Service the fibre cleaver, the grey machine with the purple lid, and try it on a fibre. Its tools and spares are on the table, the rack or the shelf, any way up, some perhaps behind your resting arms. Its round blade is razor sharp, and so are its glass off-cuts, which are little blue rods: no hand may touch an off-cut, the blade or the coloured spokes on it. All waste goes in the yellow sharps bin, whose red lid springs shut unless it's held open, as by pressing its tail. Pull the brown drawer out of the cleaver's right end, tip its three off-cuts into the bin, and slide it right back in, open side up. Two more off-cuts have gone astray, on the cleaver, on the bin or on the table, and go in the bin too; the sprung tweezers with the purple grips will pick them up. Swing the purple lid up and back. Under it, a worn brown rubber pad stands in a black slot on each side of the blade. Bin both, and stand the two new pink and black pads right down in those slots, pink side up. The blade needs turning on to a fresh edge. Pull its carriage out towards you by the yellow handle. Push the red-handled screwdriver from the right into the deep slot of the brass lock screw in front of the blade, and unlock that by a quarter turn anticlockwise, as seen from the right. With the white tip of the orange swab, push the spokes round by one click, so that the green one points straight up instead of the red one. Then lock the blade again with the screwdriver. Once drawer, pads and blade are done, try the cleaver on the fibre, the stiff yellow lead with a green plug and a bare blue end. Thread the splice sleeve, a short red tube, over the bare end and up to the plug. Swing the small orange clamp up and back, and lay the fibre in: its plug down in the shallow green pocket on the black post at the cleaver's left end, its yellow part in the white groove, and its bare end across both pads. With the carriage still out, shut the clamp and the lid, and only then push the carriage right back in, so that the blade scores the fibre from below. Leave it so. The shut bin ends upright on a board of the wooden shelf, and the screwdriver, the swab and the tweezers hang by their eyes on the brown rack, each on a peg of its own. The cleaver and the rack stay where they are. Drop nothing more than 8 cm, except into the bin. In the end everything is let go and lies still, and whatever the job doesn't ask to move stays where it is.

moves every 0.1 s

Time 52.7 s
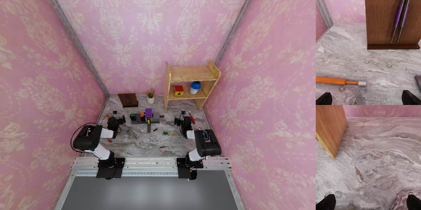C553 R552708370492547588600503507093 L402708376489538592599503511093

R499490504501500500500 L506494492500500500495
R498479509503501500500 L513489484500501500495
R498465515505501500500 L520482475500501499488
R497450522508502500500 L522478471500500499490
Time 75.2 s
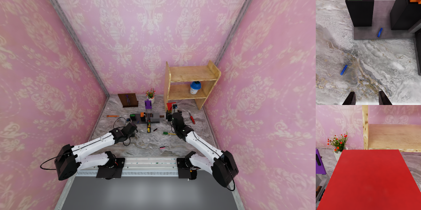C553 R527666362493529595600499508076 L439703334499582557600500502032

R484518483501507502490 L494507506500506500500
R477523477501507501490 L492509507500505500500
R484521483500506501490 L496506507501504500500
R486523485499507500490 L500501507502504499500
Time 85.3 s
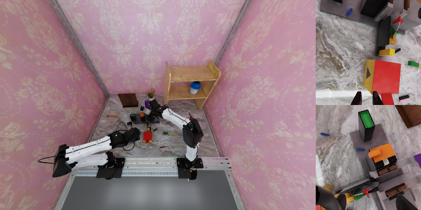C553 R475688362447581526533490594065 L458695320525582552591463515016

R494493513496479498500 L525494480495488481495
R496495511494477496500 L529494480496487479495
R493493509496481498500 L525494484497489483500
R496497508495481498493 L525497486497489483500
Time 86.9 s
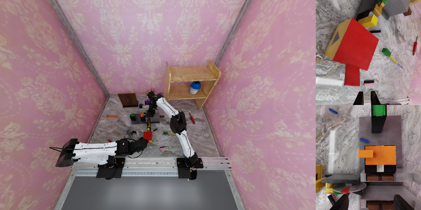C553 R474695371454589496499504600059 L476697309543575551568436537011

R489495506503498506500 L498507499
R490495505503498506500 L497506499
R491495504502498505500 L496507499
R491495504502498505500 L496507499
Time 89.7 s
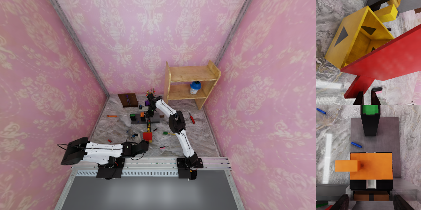C553 R470704375450587498499502600059 L478710309544573553566434536011

R500502500 L497512500499500503500
L496510500499501503500
L496508500499501503500
L496506500
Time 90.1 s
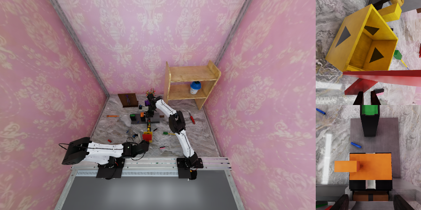C553 R470704375450586498499501600059 L478711309543573553566434536011

R501502500 L496505500
R501502500 L496505499
R501502499 L496505500499501503500
R501502499 L496505500
R502502499 L496505500
R502502499 L497504499
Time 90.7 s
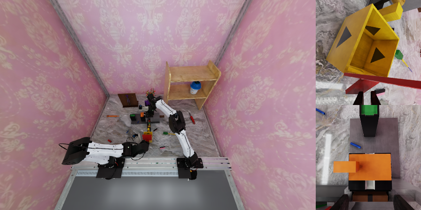C553 R470704375450586498499501600059 L477712309543573553567435536011

R502501499 L497503499
L498502500
hold
hold
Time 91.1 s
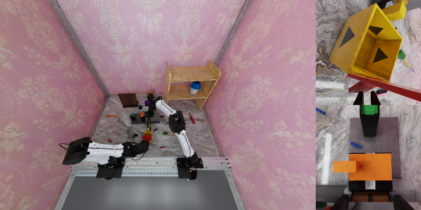C553 R470704375450586498499501600059 L477712309542574552568436536011

hold
hold
R501500499500499500480
R501500499500499500480
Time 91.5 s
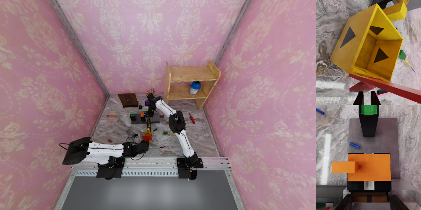C553 R470704375449586498498501600047 L477712309542574552568436536011

R501500498500500499489
R501500499500500499495
hold
R502500501
R502500500500500499506
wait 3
R504493495498500498500
R507486490495499496500
R508467481496494496500
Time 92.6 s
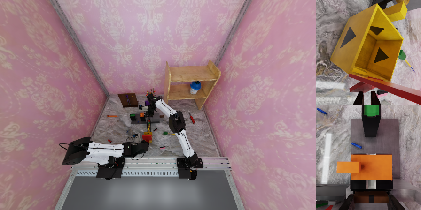C553 R471702374451587497497501600043 L477712309542574552568436536011

R507451472496488497500
R505454463498482501500
R503460457500477503500
R501477448498474503500
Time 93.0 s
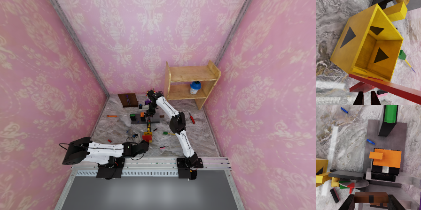C553 R474691367456589491484502599043 L477712309542574552568436536011

R497477446499472505500
R494478447500472507500
R494480450501472508500
R495485449500472508500
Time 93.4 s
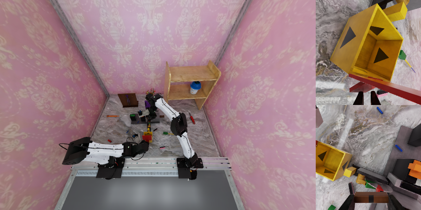C553 R475690353461589478459504591043 L477712309542574552568436536011

R496488448500471508500
R497492448499471508500
R498495448499471508500
R496493462499479509500
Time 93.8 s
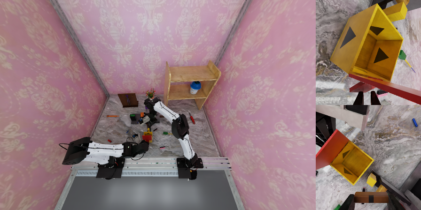C553 R477692338468589467436506577043 L477712309542574552568436536011

R495499469499483509500
R494503476500486509500
R493506477500488508500
R490504480500489509500
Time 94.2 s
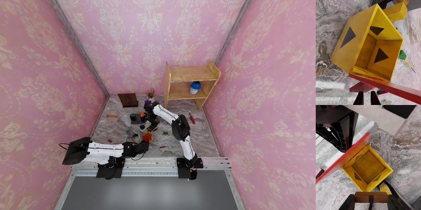C553 R479698331473588462427507568043 L477712309542574552568436536011

R489498486501492509500
R489496491501494509500
R489495494501497509500
R489496494500498508500
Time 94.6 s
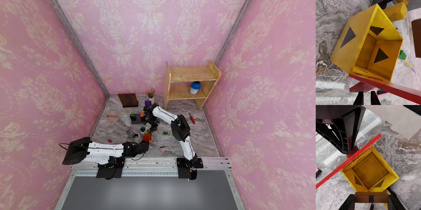C553 R478701329474588461423506564043 L477712309542574552568436536011

R490496494500498507500
R489496494500498507500
R489497494499498507500
R490497494499498507500
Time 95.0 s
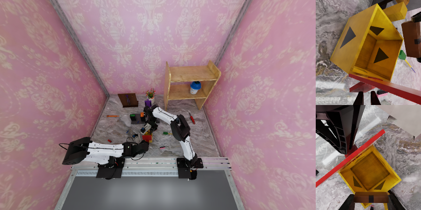C553 R478704329473588461423505563043 L477712309542574552568436536011

R490495494499499507500
R490493494499499506500
R490491494499499506500
R490489495499499506500
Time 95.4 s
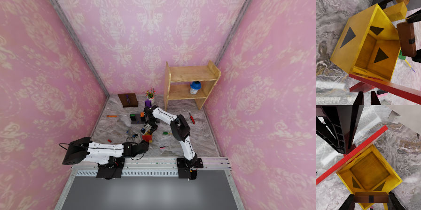C553 R478705329473588462423504563043 L477712309542574552568436536011

R490489494499499506500
R491489494499499506500
R491489495499499506500
R494491496499500505500
R497494498499500503500
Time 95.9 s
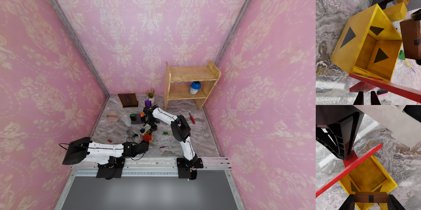C553 R476702328469587461422501563043 L477712309542574552568436536011

R499498499
hold
hold
hold
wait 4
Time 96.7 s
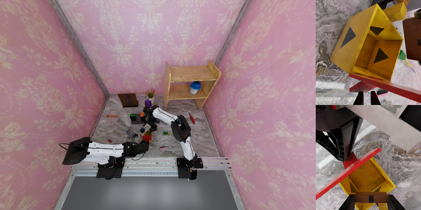C553 R476702328468586461422500563043 L477712309542574552568436536011

R501501500500500499514
R501501500500500499512
R501501500500500499507
hold
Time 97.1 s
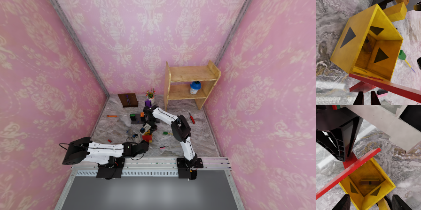C553 R476702328468586461422500563055 L477712309542574552568436536011

hold
hold
R504491507498503497500
R508480513496505495500
R506471528497514497500
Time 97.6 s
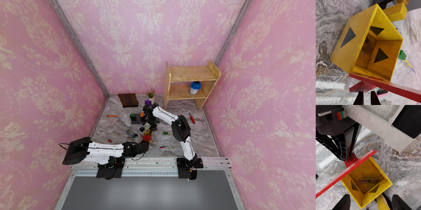C553 R475697330468586461423500564055 L477712309542574552568436536011

R505472539497521499500
R508480542497525499500
R506484543497526500500
R502492530497520500500
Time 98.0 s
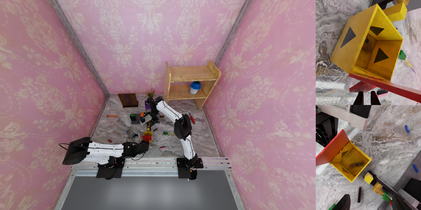C553 R478688342459587471438497579055 L477712309542574552568436536011

R500493532498520501500
R500494537498521501500
R498495532499517502500
R500497539500520502500
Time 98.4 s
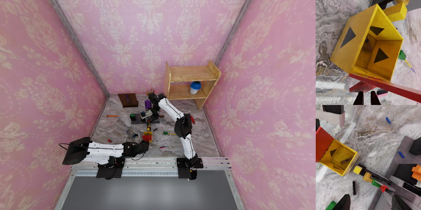C553 R479684350454586478453497588055 L477712309542574552568436536011

R501499542499523502500
R498500536500519502500
R499502543500521502500
R500504546500523502500
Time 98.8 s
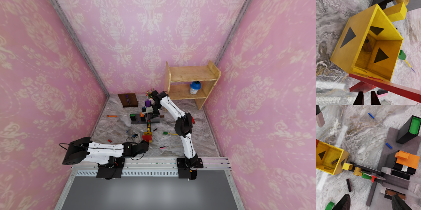C553 R480683359450586486469498595055 L477712309542574552568436536011

R499505540501519502500
R501508541501520501500
R501510540501519501500
R499511540502518501500
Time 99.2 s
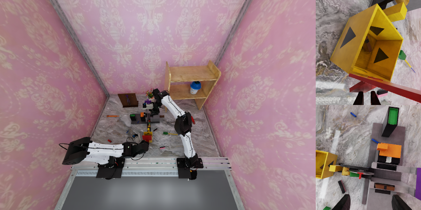C553 R481684367448585493486499599055 L477712309542574552568436536011

R500511536502515500500
R500513528502511500500
R499514522502507500500
R499516518501505499500
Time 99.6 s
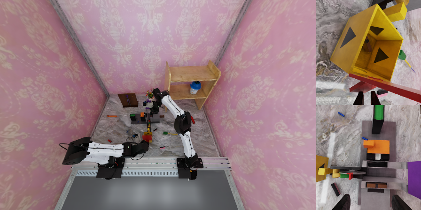C553 R481686371448585497494499600055 L477712309542574552568436536011

R500519515500504499500
R501521514499504498500
R501520514500504498500
R501520513500504498500
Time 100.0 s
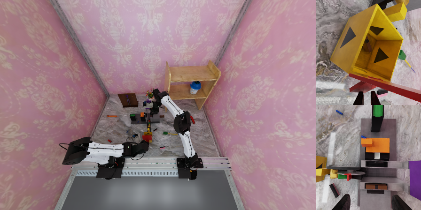C553 R481688372449586497495501600055 L477712309542574552568436536011

R501519513500503498500
R501517512500503499500
R501515512500503499500
R501512512501503499500
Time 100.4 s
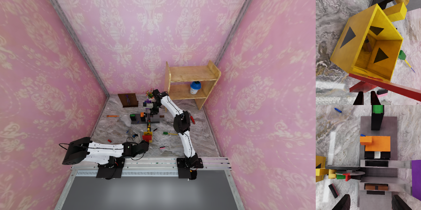C553 R481690372450586496495502600055 L477712309542574552568436536011

R500512512501503499500
R501512512501503499500
R501510510
R501505508
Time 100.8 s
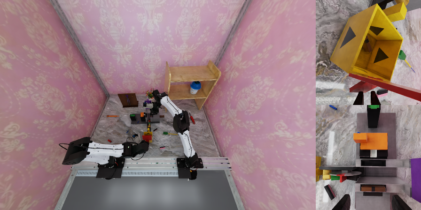C553 R481693374450587497497502600055 L477712309542574552568436536011

R500501505
R500499502
R499499500
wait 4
R499500502503500502500
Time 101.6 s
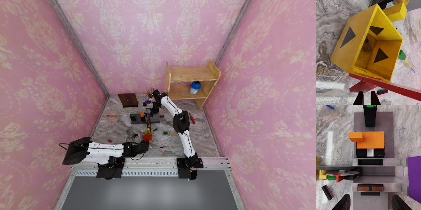C553 R481693375450587498498501600055 L477712309542574552568436536011

R498500504505500504500
R499509503504500503500
R499506502504500503500
R499497503505500504500
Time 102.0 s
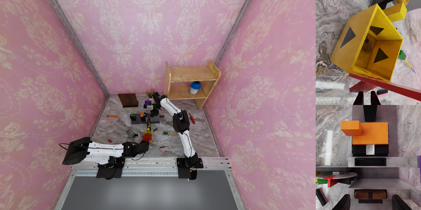C553 R481701375451587498498502600055 L477712309542574552568436536011

R500494502505500503500
R501492500504500503500
R501490499503500503500
R501486499503500503500
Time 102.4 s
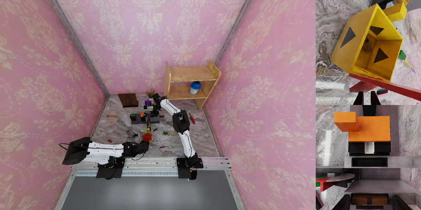C553 R481704376450587498498501600055 L477712309542574552568436536011

R501486499503500502500
R501489498
R501492497501500501500
R502494497
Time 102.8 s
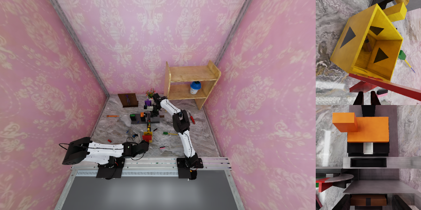C553 R481704376450587499498500600055 L477712309542574552568436536011

R502497497499500500500
R502499497
R502499497
R502499497
R502499497
R502499497
R502499497
R502499497
R502499497
R502499497
R502499497
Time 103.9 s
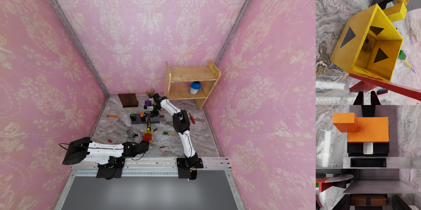C553 R481704376449586499498500600055 L477712309542574552568436536011

R501499498
R501499498
R501499498
hold
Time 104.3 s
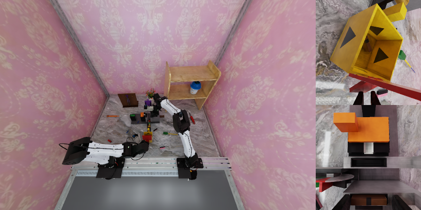C553 R481704376449586499498500600055 L477712309542574552568436536011

hold
R501499499500500499484
R500499499500500500484
R500499500500500500491
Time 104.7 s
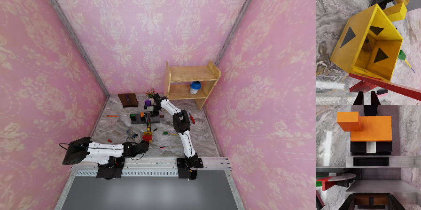C553 R481704375449586498498501600043 L477712309542574552568436536011

R500499502
R500499502
R500499502
R500499502501500500506
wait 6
R501489498499499499500
R503478495498499498500
R498456484500491500500
R493442472502484503500
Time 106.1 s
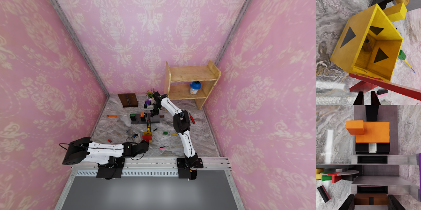C553 R482697374451587497496501600043 L477712309542574552568436536011

R490447461502478504500
R489455452501476504500
R487469457499480504500
R488483456497479503500
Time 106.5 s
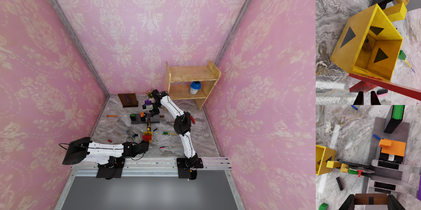C553 R481686365453588491478498598043 L477712309542574552568436536011

R490493457497479502500
R490496453497476502500
R490498449497475503500
R489498446497473504500
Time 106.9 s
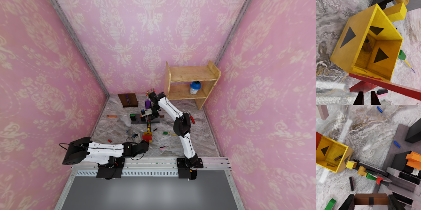C553 R480687353458589480458501591043 L477712309542574552568436536011

R489499445497472504500
R490496459498479505500
R490499459498479505500
R491503457497478505500
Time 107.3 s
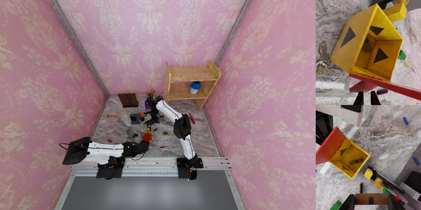C553 R479689342464589471440501580043 L477712309542574552568436536011

R491503463497482505500
R489509466497483505500
R490512472498486505500
R491514475498487505500
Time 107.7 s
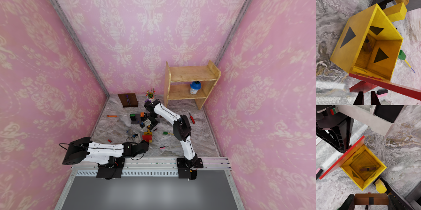C553 R478694333470588464428504570043 L477712309542574552568436536011

R489512478498489506500
R489506483499491506500
R490505488499494506500
R491504491499496506500
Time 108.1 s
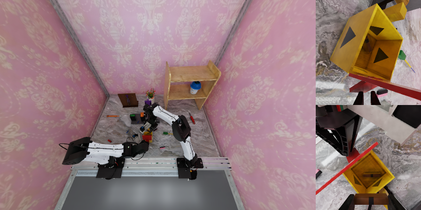C553 R478698330472588462424503565043 L477712309542574552568436536011

R492504492498497505500
R491504492498497505500
R491504492498498505500
R492506491498498504500
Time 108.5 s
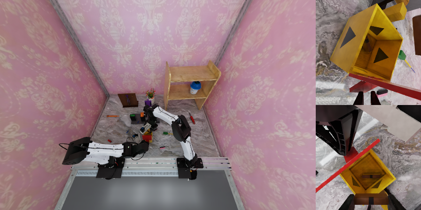C553 R478701330471588463423502564043 L477712309542574552568436536011

R492505491497498504500
R491501492498498504500
R492498492497498504500
R493498491497498504500
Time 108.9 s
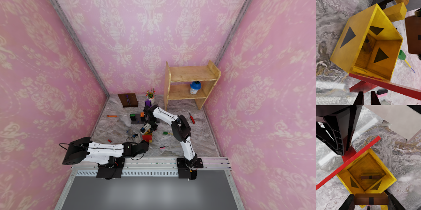C553 R477703330471588464423501564043 L477712309542574552568436536011

R493498490497498503500
R493498490497498503500
R493497491497498504500
R494497491497498503500
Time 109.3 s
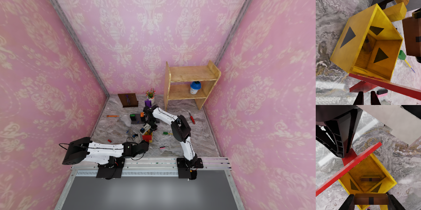C553 R476703329470588462423501563043 L477712309542574552568436536011

R496497494497499503500
R498497497
R499498498
hold
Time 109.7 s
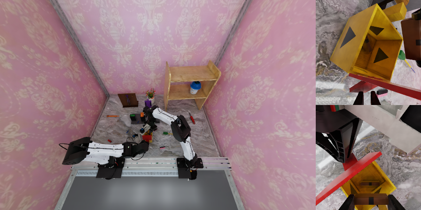C553 R475702327468586460422500563043 L477712309542574552568436536011

hold
hold
R501500500500500499514
R501500500500500499512
